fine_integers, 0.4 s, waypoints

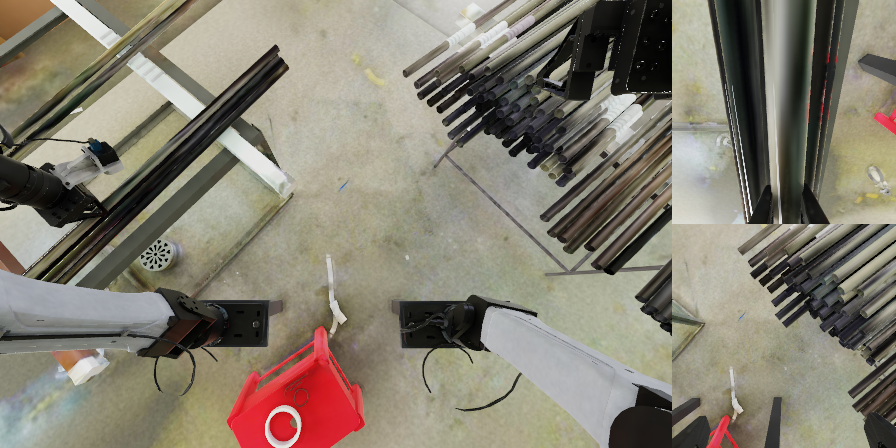R 276 -271 302, 46 1 -89, 0 -100 -1, 95. L 213 459 41, -1 1 -100, -64 -77 0, 17. Camera 65 -10 539, 23 1 -97, 0 -100 -1
27620,-27079,30152,-30412,-7,-7489,9460,21261,45863,4128,-29496,10720,205,1738

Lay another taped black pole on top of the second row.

27624,-27051,30154,-30400,-18,-7489,9460,20949,45733,4643,-29471,10844,204,0
